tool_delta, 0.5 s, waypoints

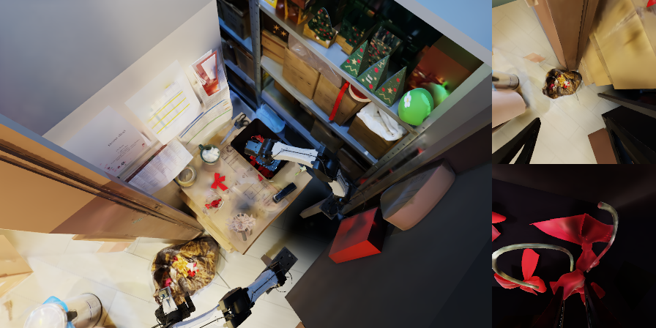R 110 1300 363, 10 99 1, 81 -8 -57, 27. L -288 1230 -230, -19 87 46, 92 -1 40, 95. Camera 1351, 0 96 27, 100 0 0

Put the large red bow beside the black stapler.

R503502453500500500493 L500500500500500500500
